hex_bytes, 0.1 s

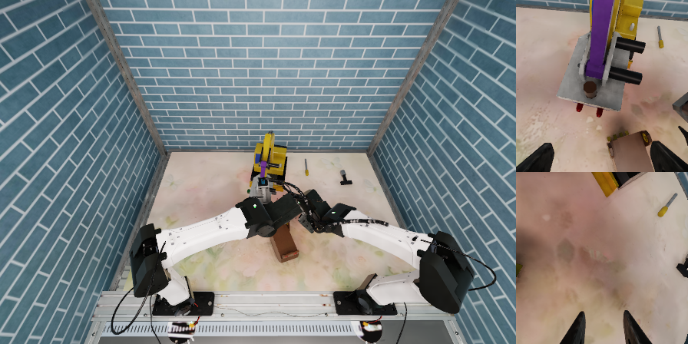R 204 750 416, 0 81 58, 67 -44 60, 36. L 27 650 385, 1 70 71, 100 -7 5, 88. Camera 874, 1 77 64, 100 -1 0

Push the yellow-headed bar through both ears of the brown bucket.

82785886F7D184B8849A876785B82382E7A07D00A5
